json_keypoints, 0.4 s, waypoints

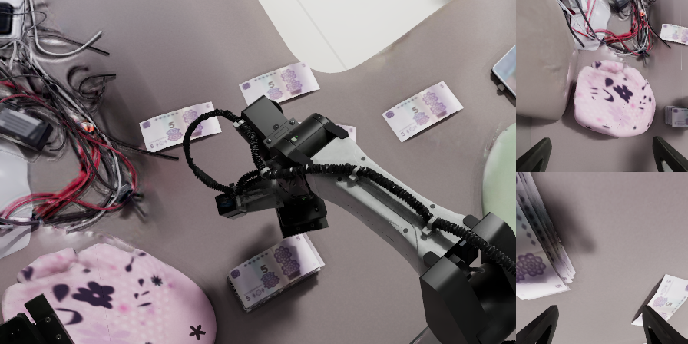R 311 -141 86, 4 0 -100, 96 -27 4, 79. L 283 245 305, 48 -2 -88, 1 -100 2, 94. Camera 113 32 950, 29 -17 -94, -50 -87 0
{"right": {"points": [305.8, -140.6, 205.7, 263.3, -127.8, 83.6, 358.9, -154.1, 87.9]}, "left": {"points": [225.7, 247.2, 410.1, 283.5, 188.3, 306.0, 282.3, 302.2, 303.3]}}

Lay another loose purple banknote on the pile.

{"right": {"points": [397.8, -248.9, 168.4, 358.5, -223.4, 47.2, 442.4, -277.0, 49.6]}, "left": {"points": [225.5, 247.1, 410.3, 283.4, 188.1, 306.3, 282.2, 302.1, 303.5]}}
